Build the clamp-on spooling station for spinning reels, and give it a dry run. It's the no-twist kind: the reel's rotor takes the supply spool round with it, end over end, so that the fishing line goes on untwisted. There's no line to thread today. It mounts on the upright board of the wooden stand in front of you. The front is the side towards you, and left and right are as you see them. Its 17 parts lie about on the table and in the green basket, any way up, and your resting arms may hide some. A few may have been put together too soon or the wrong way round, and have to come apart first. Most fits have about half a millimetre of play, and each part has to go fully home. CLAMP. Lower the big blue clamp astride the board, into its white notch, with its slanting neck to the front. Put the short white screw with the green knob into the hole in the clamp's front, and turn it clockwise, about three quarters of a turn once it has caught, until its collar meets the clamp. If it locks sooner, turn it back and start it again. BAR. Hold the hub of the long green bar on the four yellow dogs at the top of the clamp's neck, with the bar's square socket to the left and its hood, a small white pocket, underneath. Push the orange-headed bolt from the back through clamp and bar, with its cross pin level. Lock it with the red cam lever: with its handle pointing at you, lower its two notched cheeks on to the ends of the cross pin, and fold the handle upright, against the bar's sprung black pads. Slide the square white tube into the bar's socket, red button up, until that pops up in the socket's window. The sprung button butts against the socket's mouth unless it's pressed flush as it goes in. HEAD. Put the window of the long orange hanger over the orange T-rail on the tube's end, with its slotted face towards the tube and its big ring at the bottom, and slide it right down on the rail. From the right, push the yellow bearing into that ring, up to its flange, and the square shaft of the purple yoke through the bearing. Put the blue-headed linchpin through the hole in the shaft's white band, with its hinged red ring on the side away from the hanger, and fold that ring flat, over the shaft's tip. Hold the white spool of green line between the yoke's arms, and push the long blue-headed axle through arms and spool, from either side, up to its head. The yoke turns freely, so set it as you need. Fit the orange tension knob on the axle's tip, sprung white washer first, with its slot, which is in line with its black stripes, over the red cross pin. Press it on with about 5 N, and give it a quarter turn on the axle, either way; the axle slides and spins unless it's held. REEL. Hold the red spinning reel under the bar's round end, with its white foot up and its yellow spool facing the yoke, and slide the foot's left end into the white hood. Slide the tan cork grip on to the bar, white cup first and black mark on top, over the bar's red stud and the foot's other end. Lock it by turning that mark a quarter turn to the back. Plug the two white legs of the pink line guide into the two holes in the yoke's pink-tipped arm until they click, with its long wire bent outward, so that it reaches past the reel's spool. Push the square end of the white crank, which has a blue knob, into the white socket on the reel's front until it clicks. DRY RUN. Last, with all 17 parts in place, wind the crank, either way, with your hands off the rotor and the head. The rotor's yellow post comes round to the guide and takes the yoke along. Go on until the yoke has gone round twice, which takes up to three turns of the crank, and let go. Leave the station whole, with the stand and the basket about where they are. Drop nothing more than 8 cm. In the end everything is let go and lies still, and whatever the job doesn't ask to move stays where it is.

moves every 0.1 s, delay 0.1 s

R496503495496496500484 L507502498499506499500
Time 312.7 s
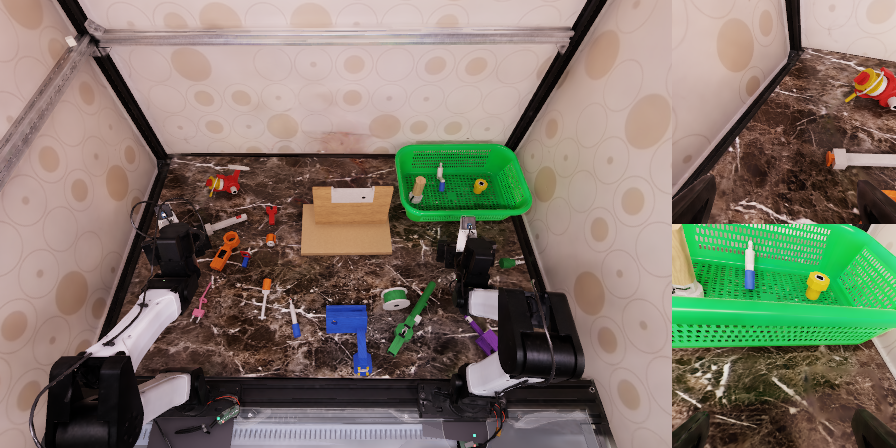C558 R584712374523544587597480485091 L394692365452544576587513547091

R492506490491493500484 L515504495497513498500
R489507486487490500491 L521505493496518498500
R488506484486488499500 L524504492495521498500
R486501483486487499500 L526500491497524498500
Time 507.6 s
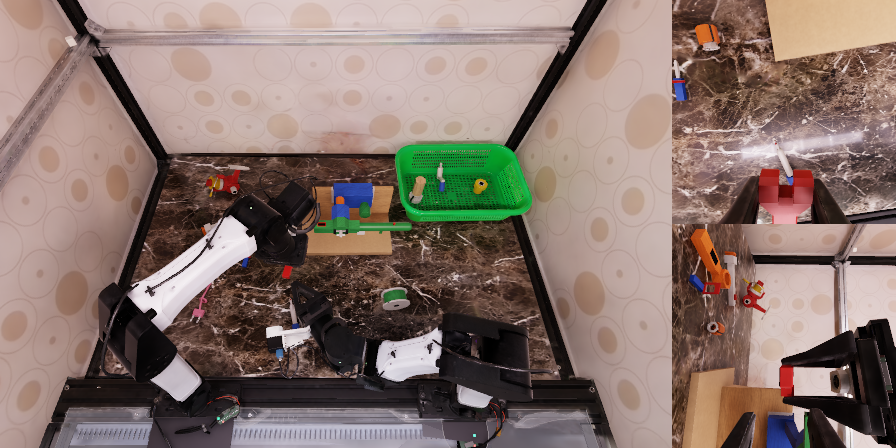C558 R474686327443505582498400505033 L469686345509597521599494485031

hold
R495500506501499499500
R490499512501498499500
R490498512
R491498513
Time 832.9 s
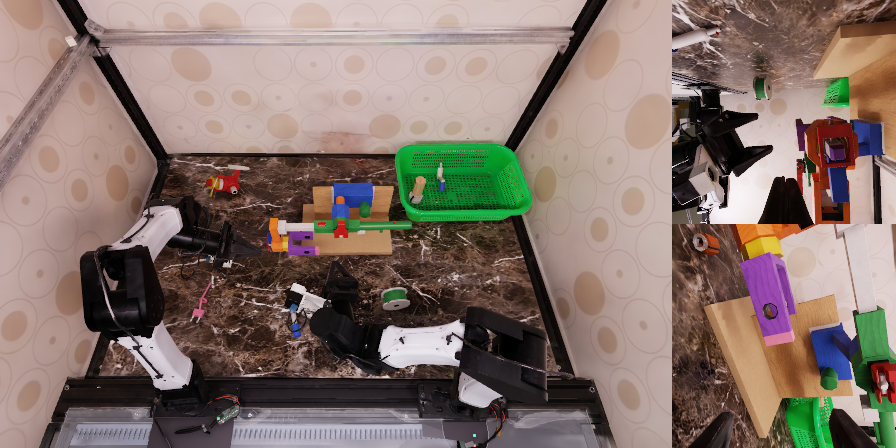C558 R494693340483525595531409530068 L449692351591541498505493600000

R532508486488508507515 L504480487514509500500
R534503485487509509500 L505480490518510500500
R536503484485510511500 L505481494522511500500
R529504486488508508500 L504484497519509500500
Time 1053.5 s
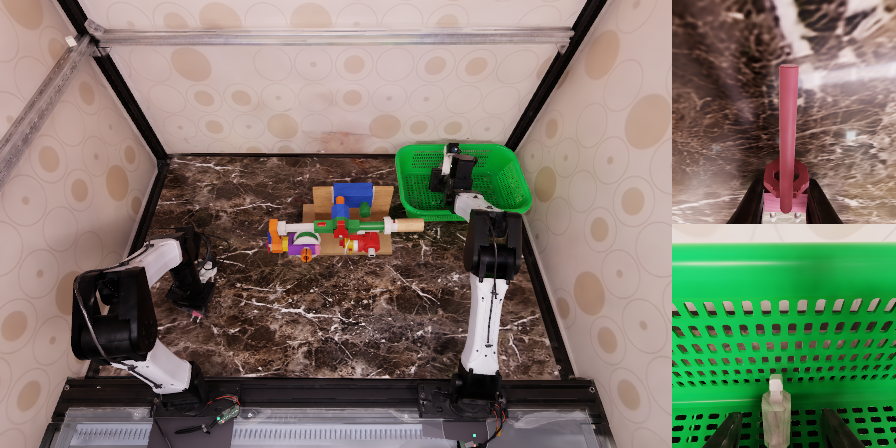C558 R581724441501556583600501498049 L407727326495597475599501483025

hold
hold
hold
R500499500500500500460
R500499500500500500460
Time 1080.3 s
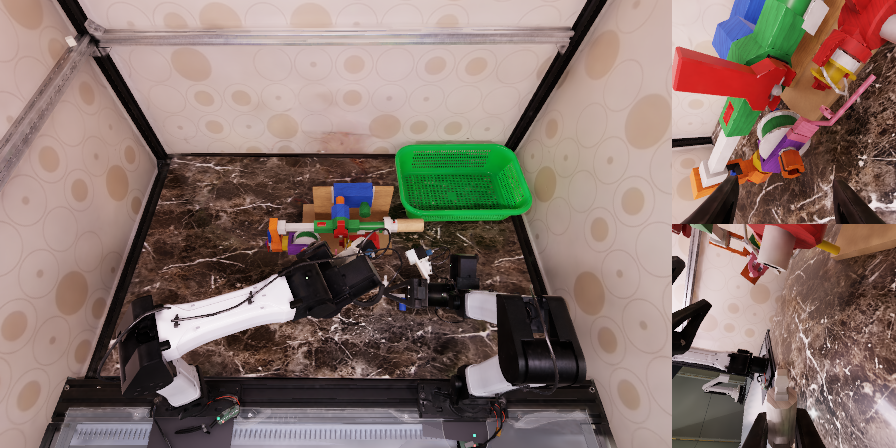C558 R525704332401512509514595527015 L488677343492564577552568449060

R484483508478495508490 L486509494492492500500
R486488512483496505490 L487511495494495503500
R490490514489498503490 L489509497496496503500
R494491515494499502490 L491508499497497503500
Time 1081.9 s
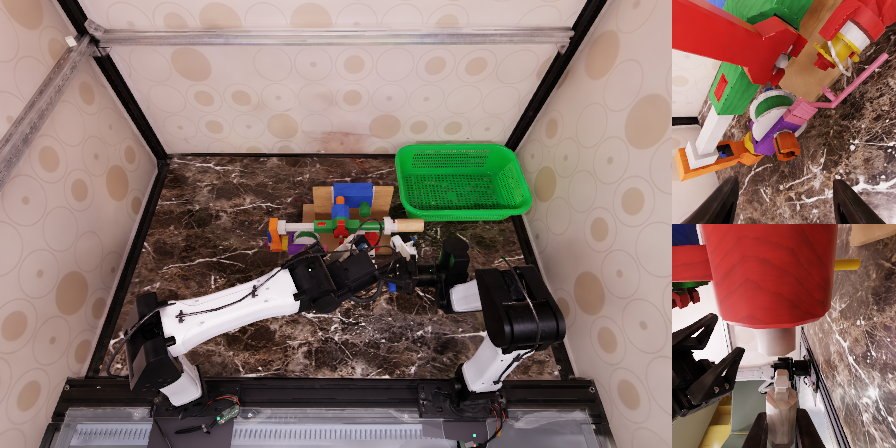C558 R518698340400503501503600496015 L485679341486569571557564448060

R500500504
R500499503
R500500502
hold
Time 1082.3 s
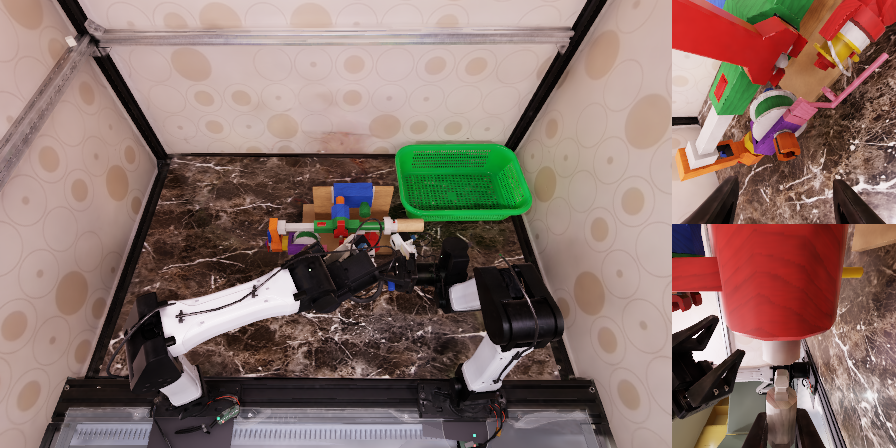C558 R518698341400503502503600499015 L484679341486569571557564448060

hold
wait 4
R500501500501498500490
R500502501
R500502501500497500490
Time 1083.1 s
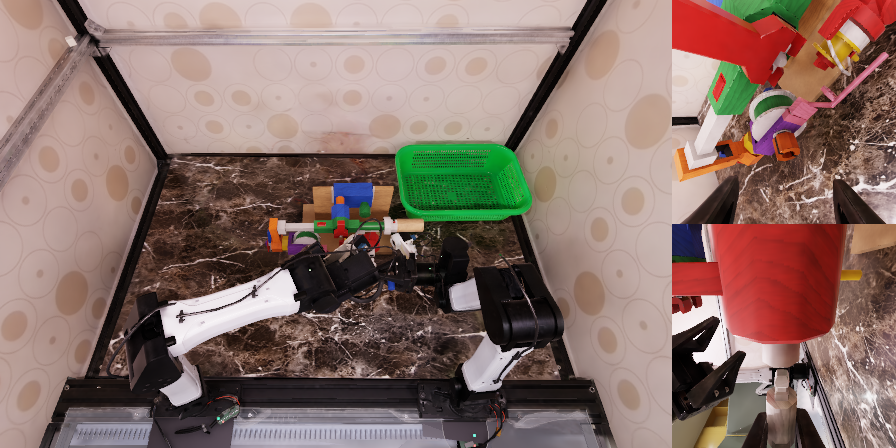C558 R517698342400503502503600499015 L484679341486569571557564448060

R500502500500497500490
R500502499500497501490
R500501499500497501490
R500500499501497501490
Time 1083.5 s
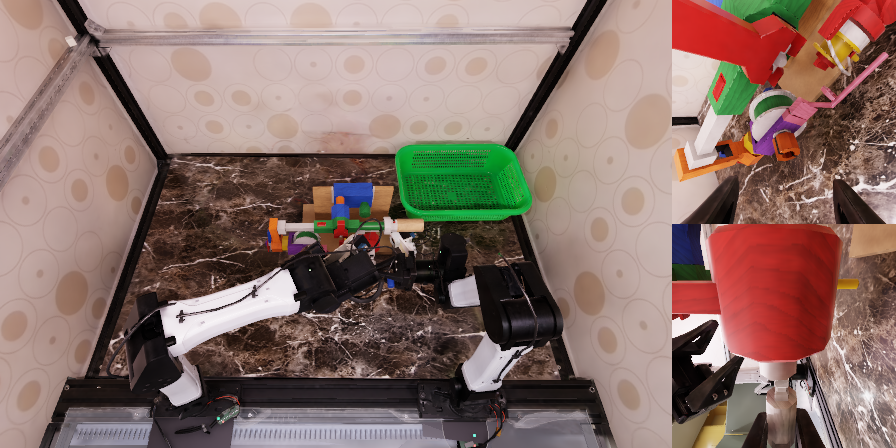C558 R517699343400504501503600499015 L484679341486569571557564448060

R500497499502497501490
R500496499502497501490
R500498498
R500498497
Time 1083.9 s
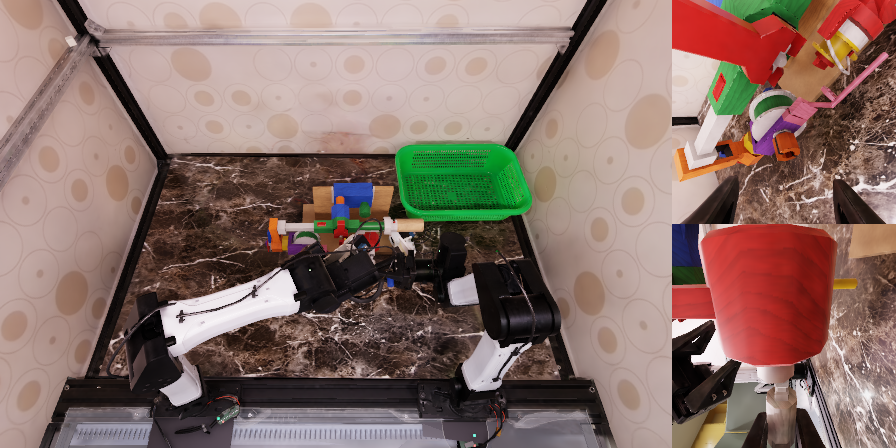C558 R517699343400503501503600499015 L484679341486569571557564448060

R500498497
R500498497
R500498498
R500499499
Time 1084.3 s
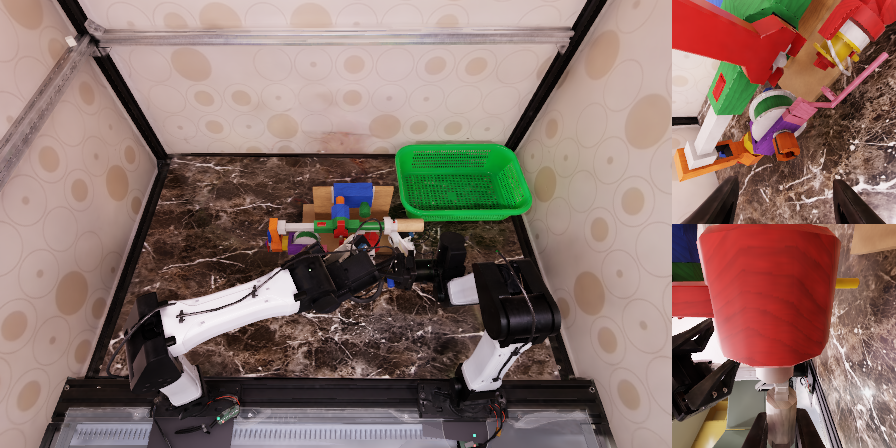C558 R517699343400503499503600499015 L484679341486569571557564448060

hold
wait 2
R500498500
R501496500502500501490
R501496500
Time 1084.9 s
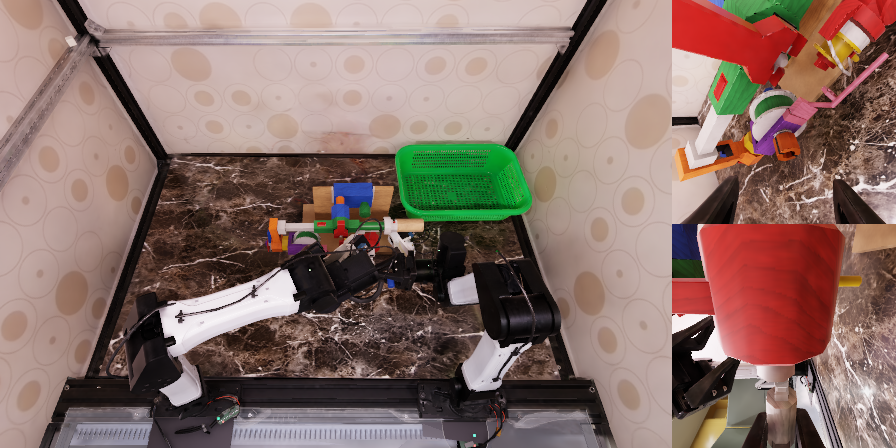C558 R517698342400503498503600500015 L484679341486569571557564448060

R500496501
R500499500
hold
R501502499
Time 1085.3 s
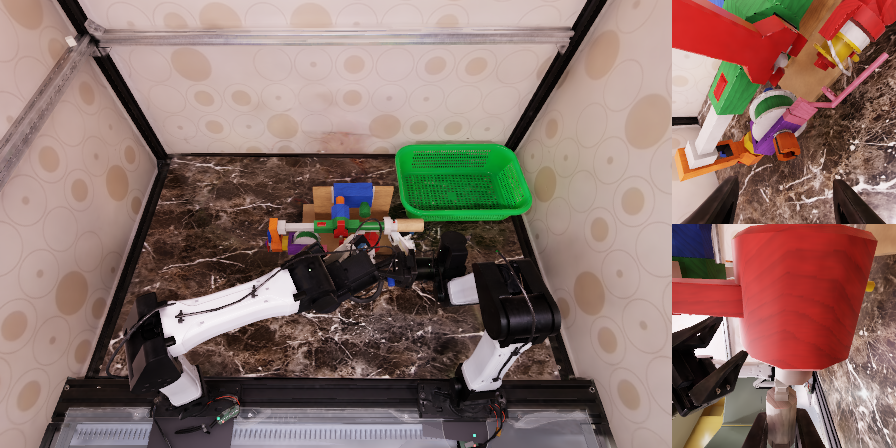C558 R517697343400502498502600503015 L484679341486569571557564448060

R501504499497501500490
R501504499497501500490
R501504499
R501502499
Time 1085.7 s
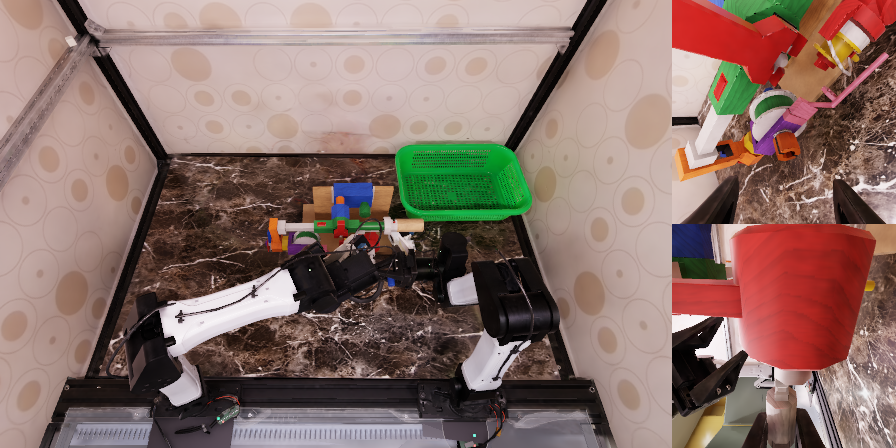C558 R517697342400501498501600502015 L484679341486569571557564448060

R500501500
hold
hold
hold
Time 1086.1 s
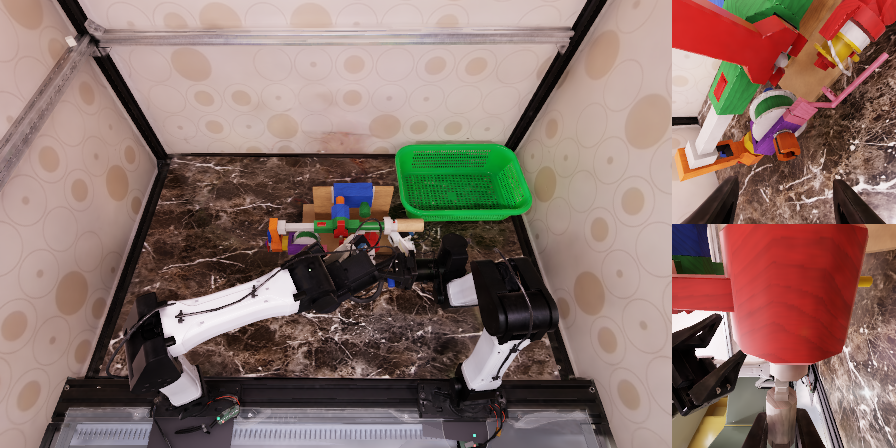C558 R517697342400501498501600501015 L484679341486569571557564448060

hold
R500502501
R500502501
R500502501
R500502501
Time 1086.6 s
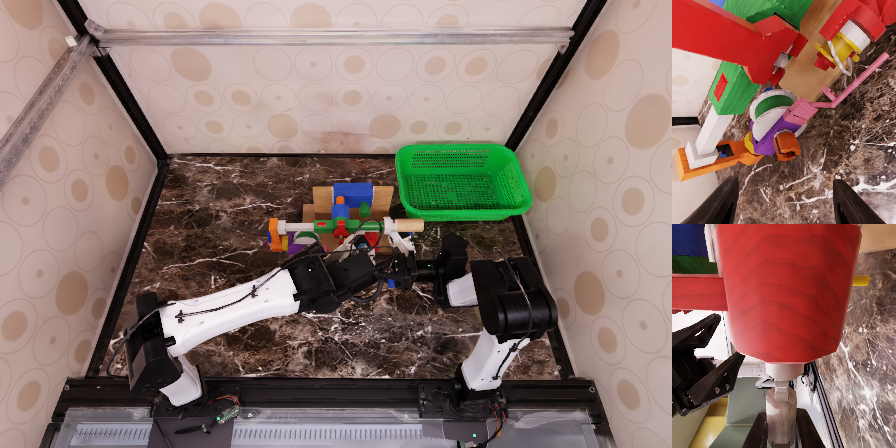C558 R517698342400501498501600501015 L484679341486569571557564448060

R500502501
hold
hold
hold
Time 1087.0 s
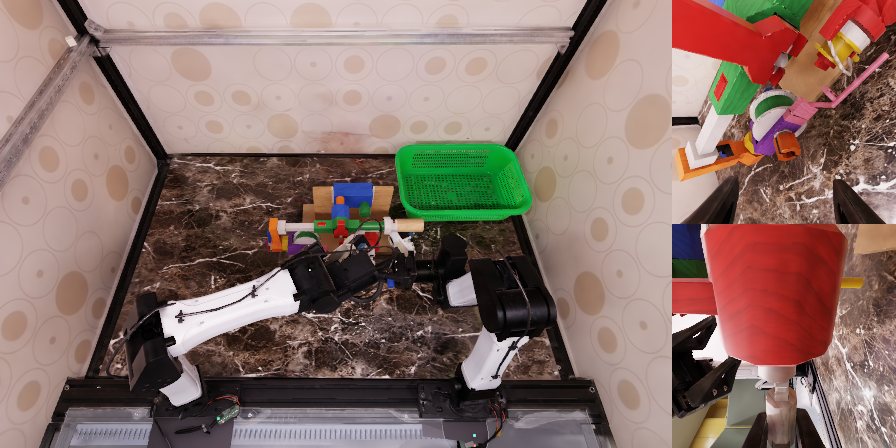C558 R517698342400502499502600501015 L484679341486569571557564448060

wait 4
R500499501
R500499502
R500499503
R500499503
R500499504
R500498505
R500498505
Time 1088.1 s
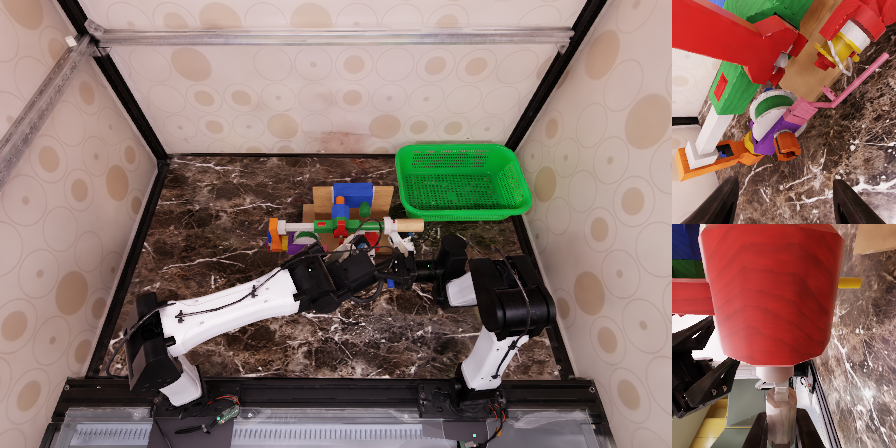C558 R517699342400502499502600500015 L484679341486569571557564448060

R500497505
R500498505
R499498505
R499499505
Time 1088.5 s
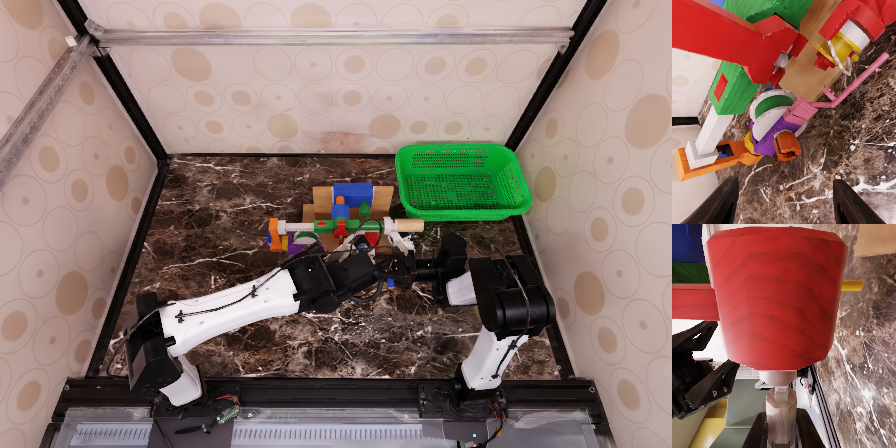C558 R517698343400502499502600501015 L484679341486569571557564448060

R499499505
R500499505
R500499505
R500499504
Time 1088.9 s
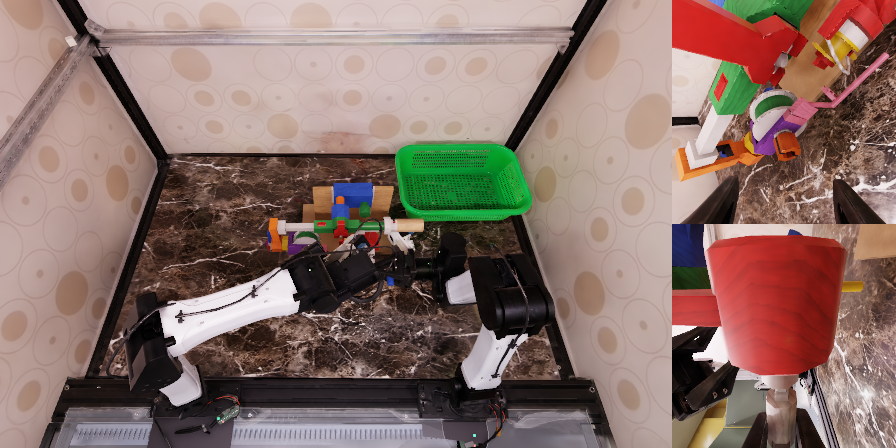C558 R517698344400502499502600502015 L484679341486569571557564448060

R500499504
R500498504
R499498503
R499498503
R500498503
R500498503
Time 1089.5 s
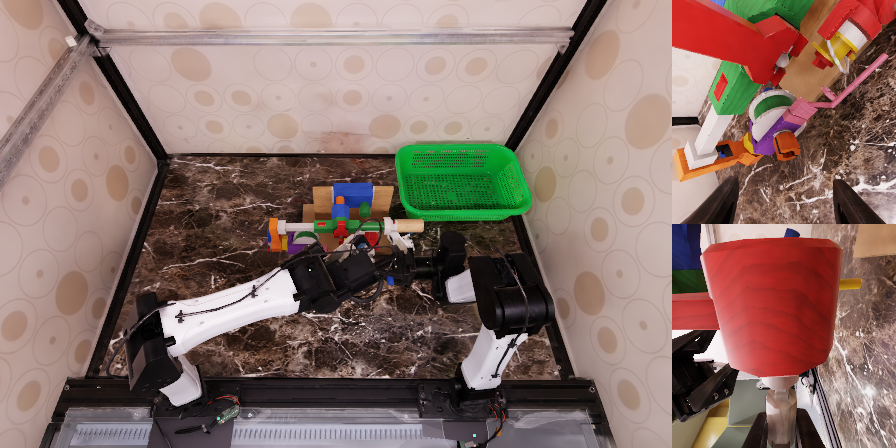C558 R517698344400501498501600500015 L484679341486569571557564448060

R500500500500500500490
R500500500
hold
hold
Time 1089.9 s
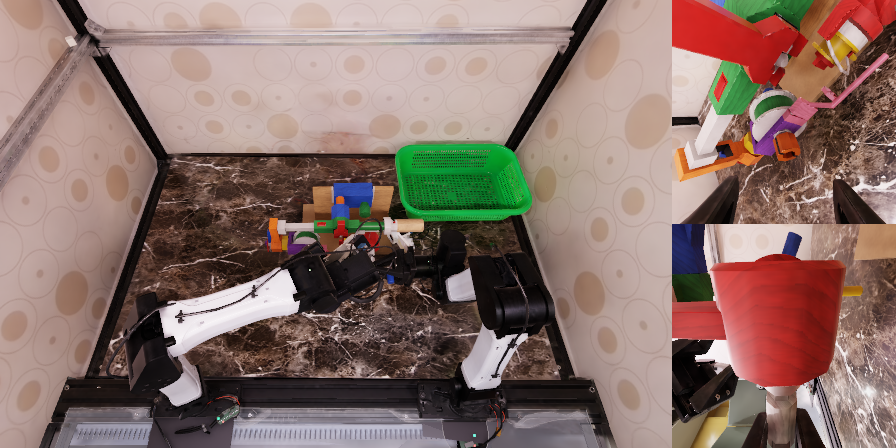C558 R517698345400501498501600500015 L484679341486569571557564448060

hold
R500501501500501500490
R500501504501502500490
R501501506501503500490
R501500508501503500490
R501499509501504500490
R501499511501505500490
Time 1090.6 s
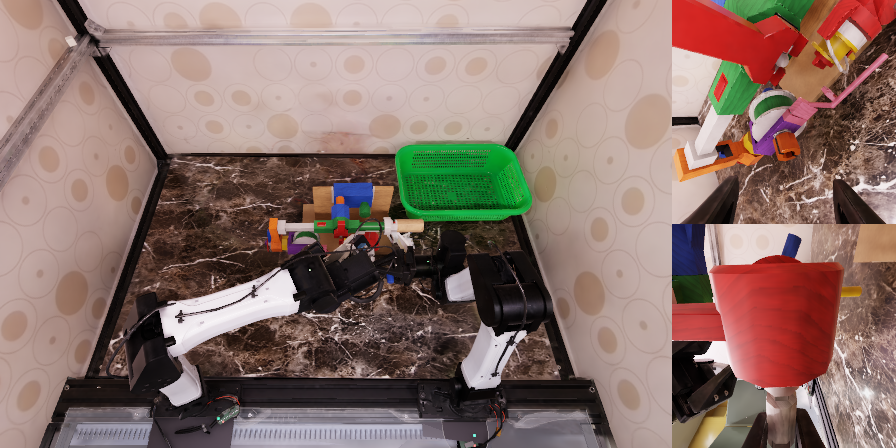C558 R517698345400501498501600501015 L484679341486569571557564448060

R501498512502506500490
R501498514502507500490
R501497516502508500490
R502497517502508500490
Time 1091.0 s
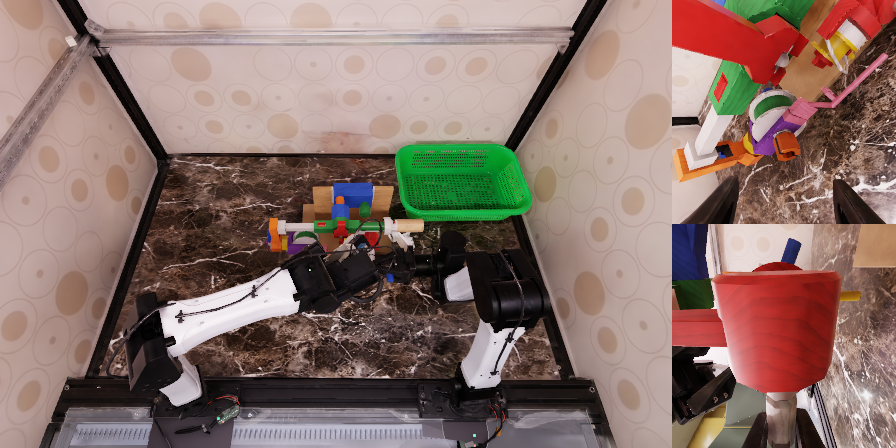C558 R517699347400501500501600502015 L484679341486569571557564448060

R502497516502508500490
R502497516502508500490
R503496518503509500490
R503496520503510500490
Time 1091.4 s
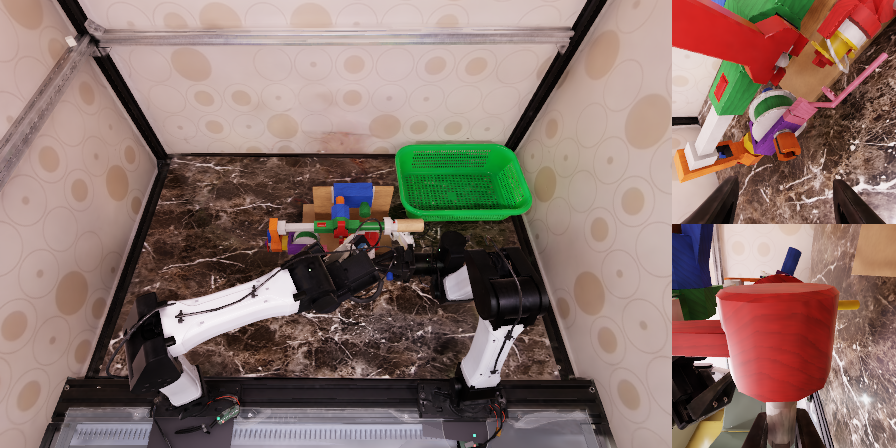C558 R517699348400501501501600503015 L484679341486569571557564448060

R504495522503511501490
R504495524503512501490
R504494525503513501490
R505493526503513500490
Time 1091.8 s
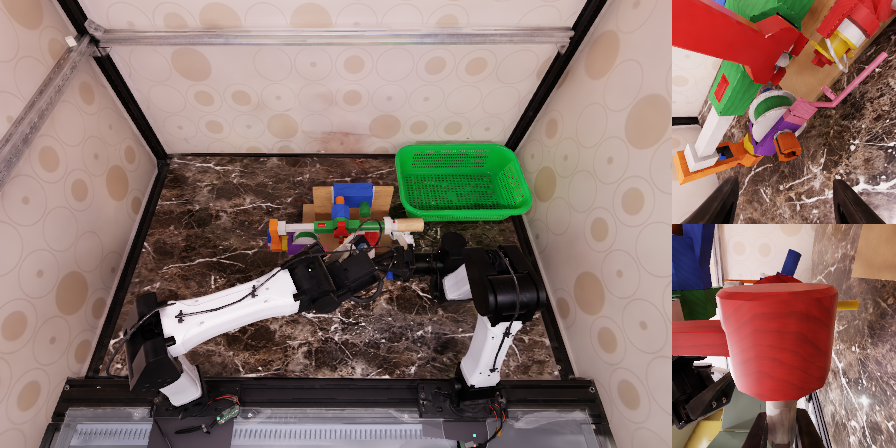C558 R517699348400500501501600504015 L484679341486569571557564448060

R505493528503514500490
R506493529503515500490
R506492531503516500490
R507492532503517500490
R507492534504518500490
R507492535504519500490
R507491535504518500490
R507492535504518500490
R507492535504518500490
R507492535504518500490
R507492535504518500490
R507492535504518500490
R507492535504518500490
R507492535504518500490
R507492535504518500490
R507492535504518500490
R507492535504518500490
R507492535504518500490
R506493528503515500490
R505495522502512500490
R504496517501509500490
R504497514501508500490
R503498511500506500490
R503498508500505500490
R503499505500503500490
R502500504
R502499504499503500490
R502499504499503500490
R502500504499503500490
R502500505499503500490
R502500503
R501501500500501500490
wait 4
R501502497498499500490 L501500499499503494500
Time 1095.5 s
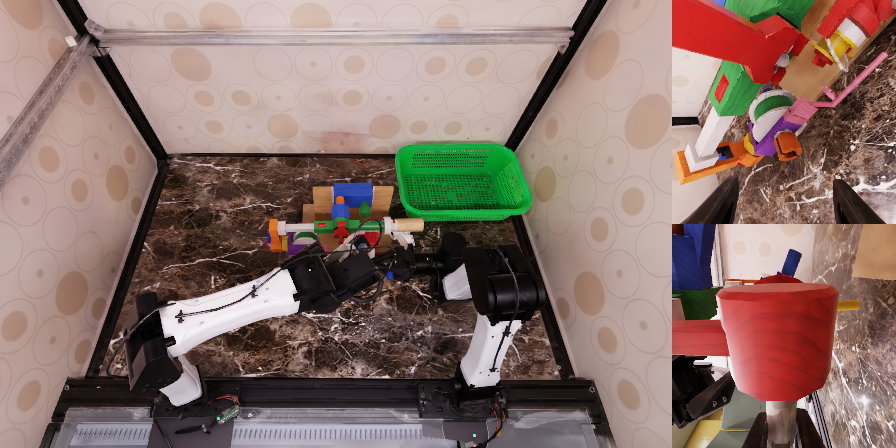C558 R517699348400500501500600505015 L484679341486569571557564448060

R502504493497497500490 L502500499499506489500
R502504494497497500536 L503499498498509484500
R503505495496497500536 L509496499498511480500
R503511494493498500527 L506495496497513478500
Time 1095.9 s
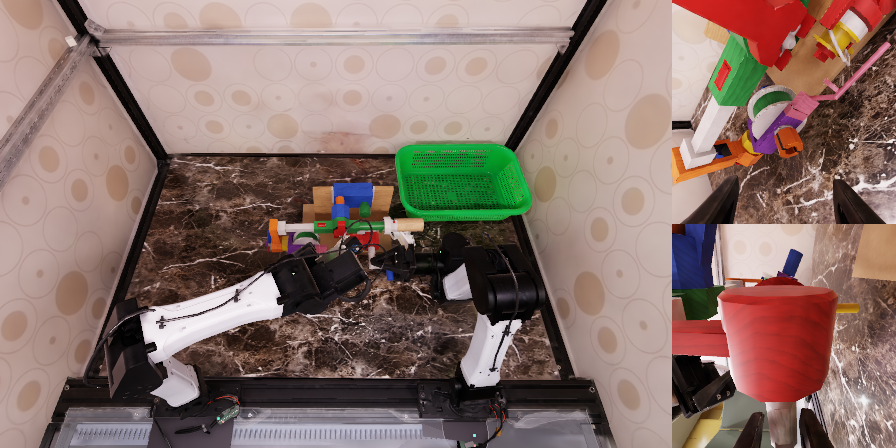C558 R518699348400500501500600505036 L481680341494570571559560446060

R502516493491497499500 L500496494496514476500
R508516481492498499500 L494495491496515475500
R515512469494501498500 L495492490497516474500
R518510459497503497500 L498491489497518473500
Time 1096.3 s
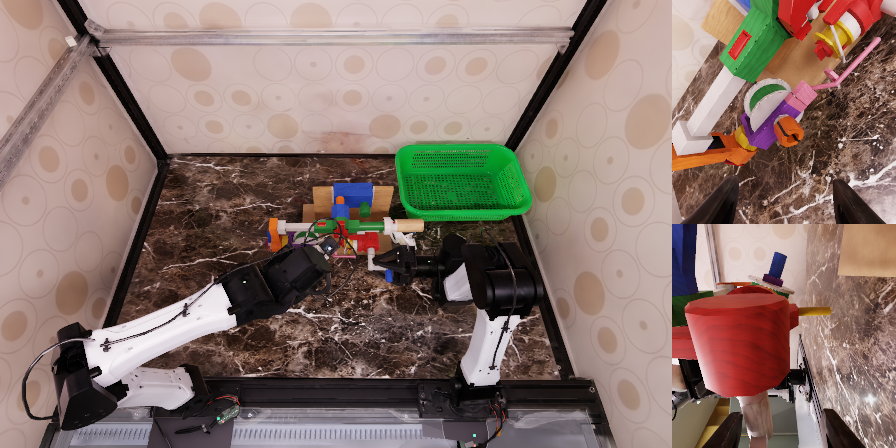C558 R520703347400501503501600497050 L475679339514572568565545439060

R516504456501503496500 L500492488497519473500
R511503460505504493500 L499491488497519473500
R508508463504505491500 L500489487497520473500
R505512465502505489500 L500487488498520473500
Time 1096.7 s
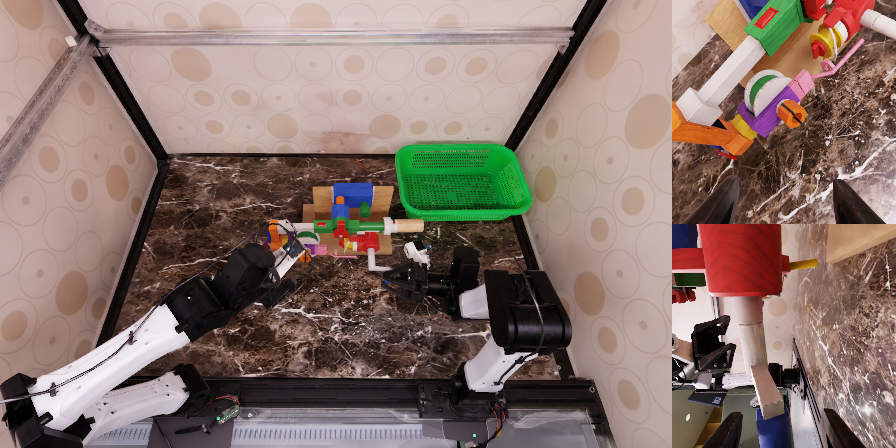C558 R525703338401506512506600501050 L466678336536568564568528432060

R503515466500505488500 L500487487499520473500
R502514471501504486500 L498488490500517475500
R501512474503504485500 L495489492501515477500
R502510479504504483500 L493486496501512479500
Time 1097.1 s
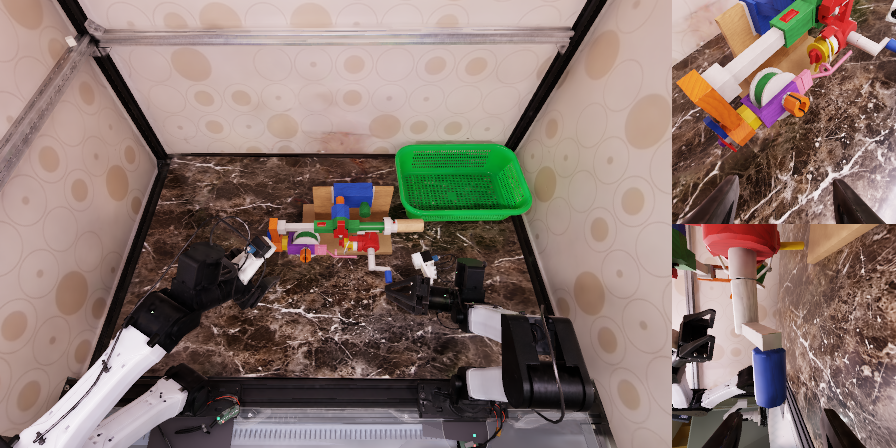C558 R527705332404519521520598506050 L458678335554559560568511428060

R503510482504506481500 L491484497501510480500
R503509486505507480500 L501484496502511484500
R504510486506508479500 L510488494503512489500
R504511488504507481500 L516491493503512493500
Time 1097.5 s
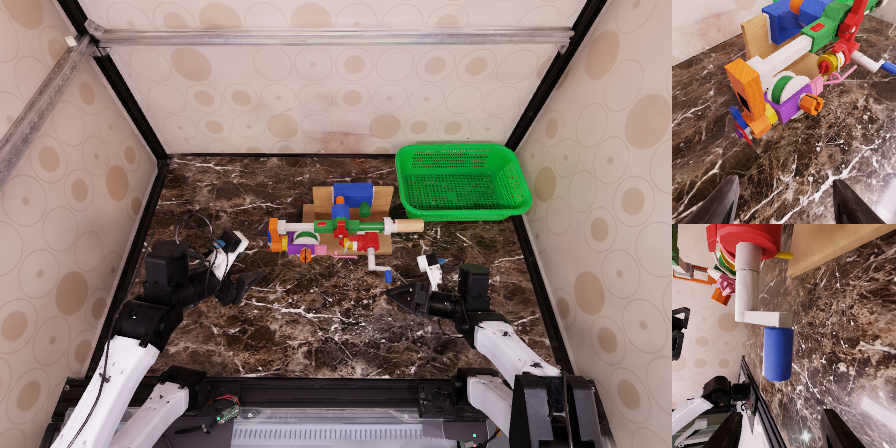C558 R529704330412534533540591514050 L450676336562551560570500428060

R504512490502506484500 L514491495503510495500
R504512491500505486500 L512492497503508496500
R503510492501505488500 L510492498503507496500
R503502493505506485500 L508493499503505496500
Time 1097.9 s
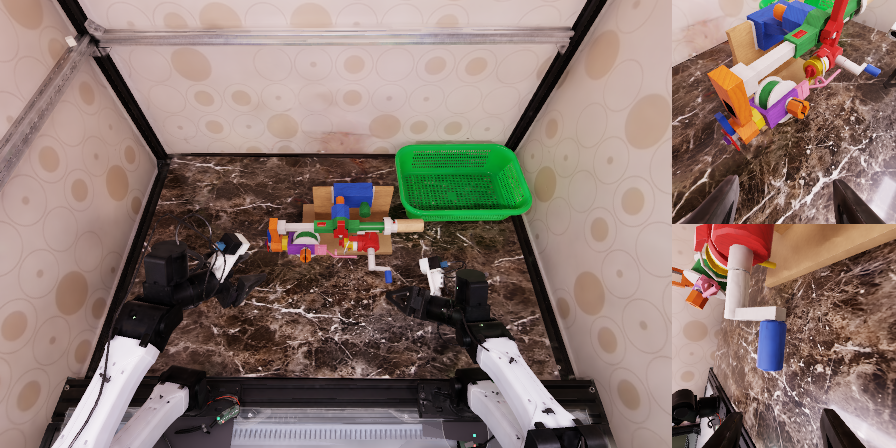C558 R530705329422545543556581516050 L452675335566549557566499425060

R504497495508508483500 L506494499502503497500
R504492497510510482500 L503497500
R506488501512512482500
R508487503512513482500
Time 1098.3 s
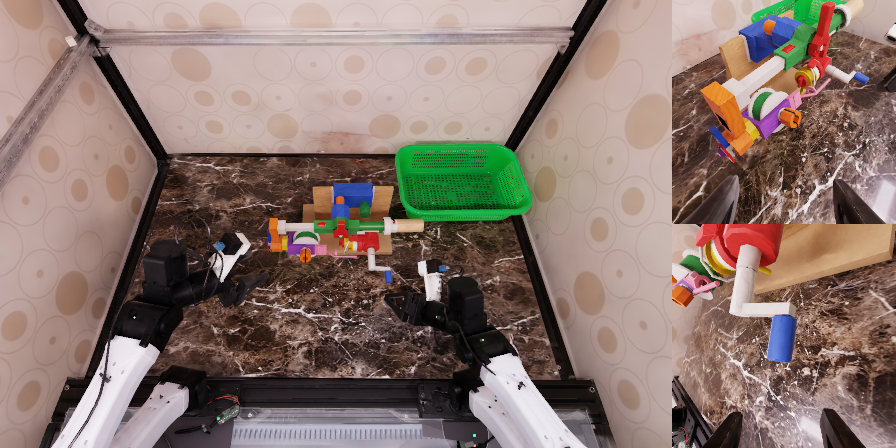C558 R530704328433552553570568521050 L454673335570545556563499422060

R510487503511514482500
R511489503511515483500
R511490502511515483500
R512492502510515483500
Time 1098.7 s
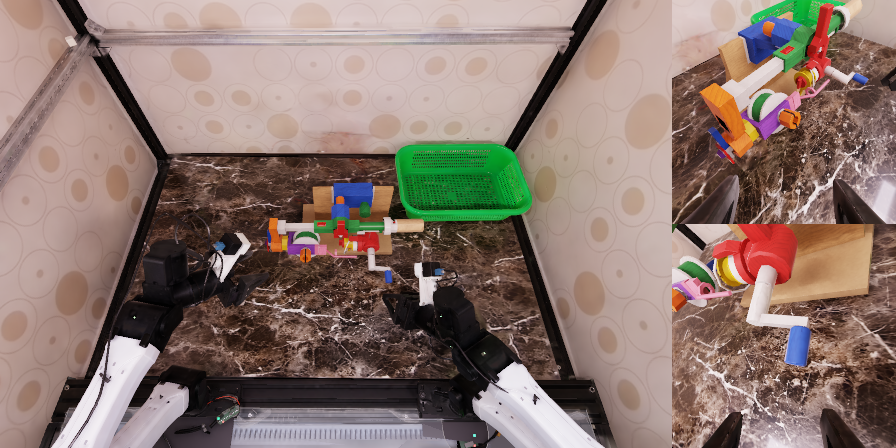C558 R530700328447555565582551524050 L454673335570545556562499422060

R512491504510516483500
R511489506512516483500
R509488506513516483500
R504483508515515486500
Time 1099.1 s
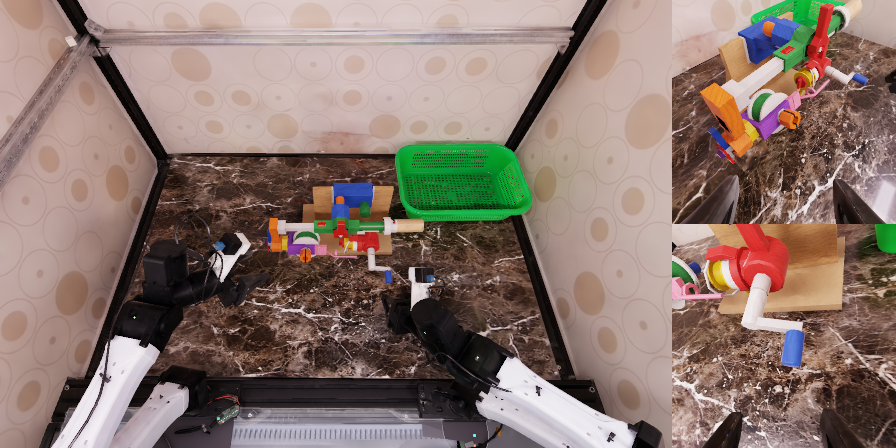C558 R530699327464556575592532520050 L454673335570545556562499422060

R500477510517513490500
R500477509514511495500
R499481511513509495500
R498487511511508494500
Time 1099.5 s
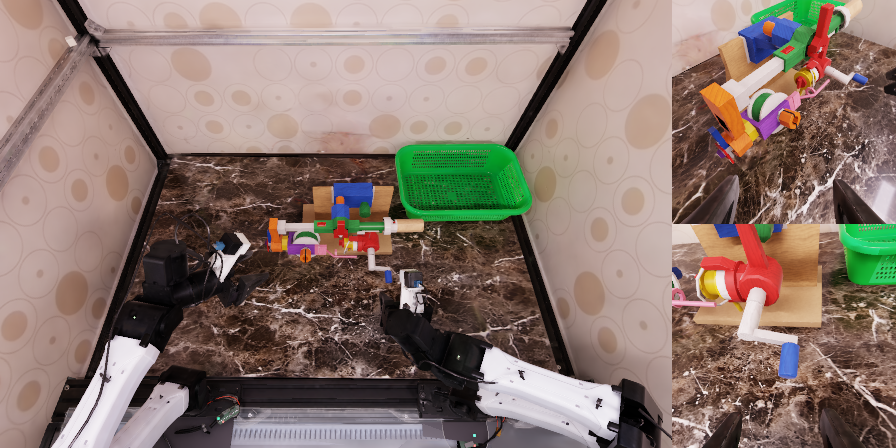C558 R530698329480550584598515514050 L454673335570545556563499422060

R496490509508506495500
R497492507506504496500
R499492507505504497500
R500492507505504498500
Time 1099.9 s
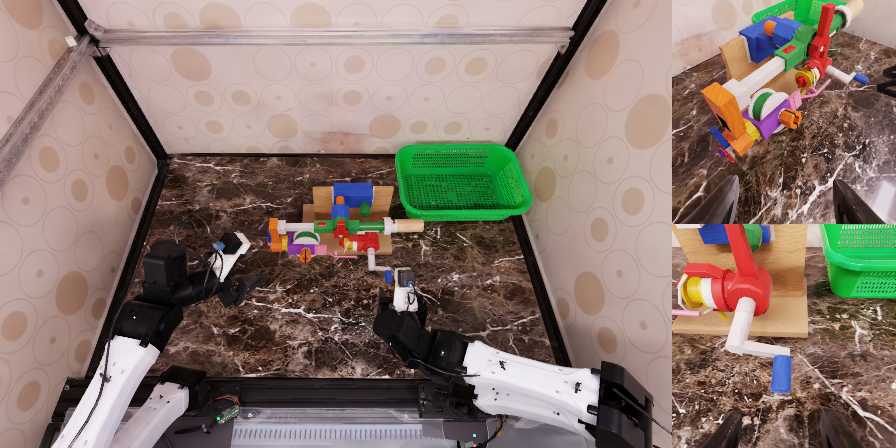C558 R530698332490547588600506508050 L454673335570545556563499422060

R500495507505504496500
R501496507504504496500
R500495505504503497500
R500493503503501499500
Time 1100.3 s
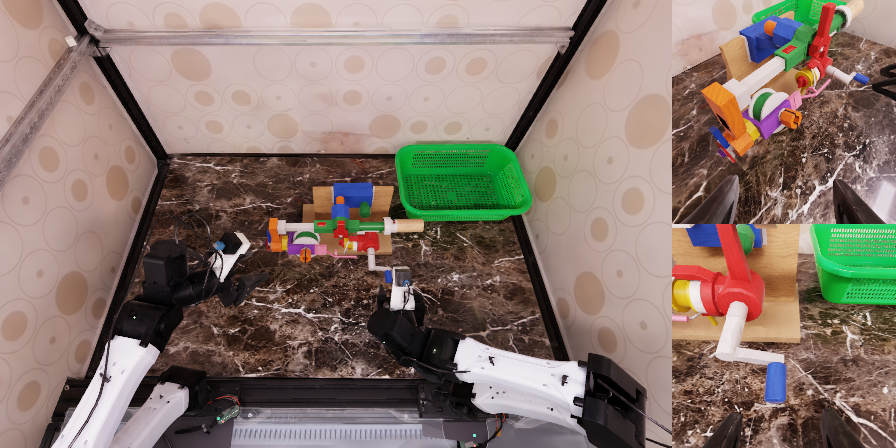C558 R530699334497545589600500504050 L454673335570545556563499422060

R499492502
R499492501
R499493501
R499494500
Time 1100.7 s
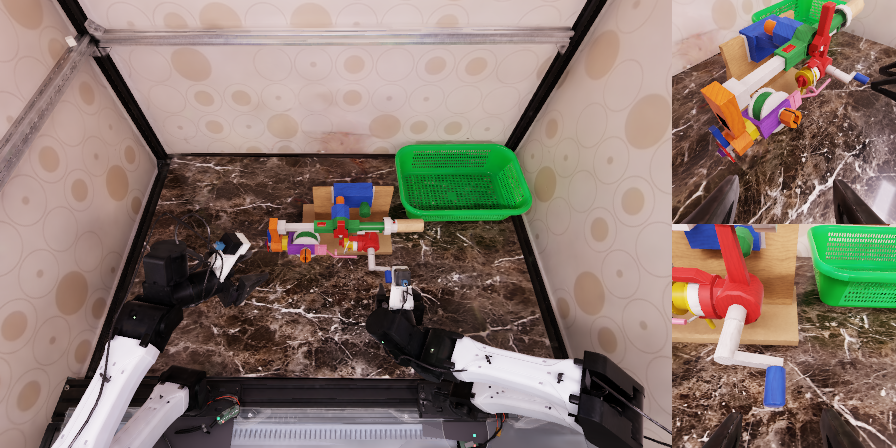C558 R530699334497544590600499503050 L454673335570545556563499422060

R499494500
R499494500
R499496500
hold
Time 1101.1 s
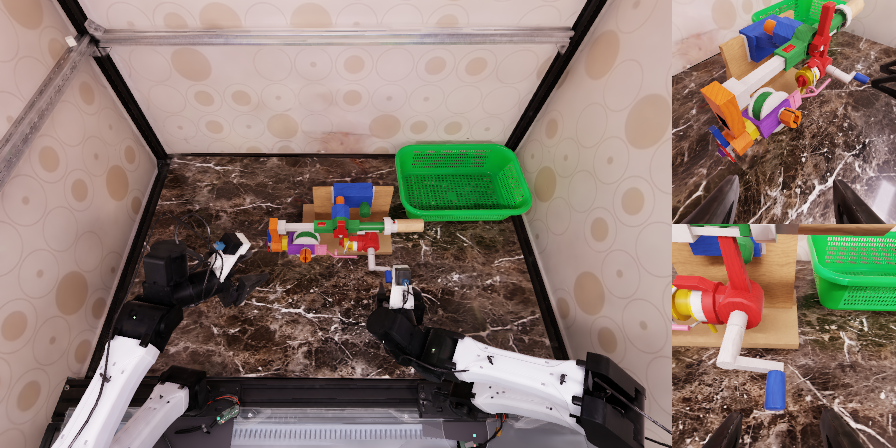C558 R530697334497542591600500503050 L454673335570545556563499422060

hold
hold
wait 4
R498505500499499505500
R495509500498498512500
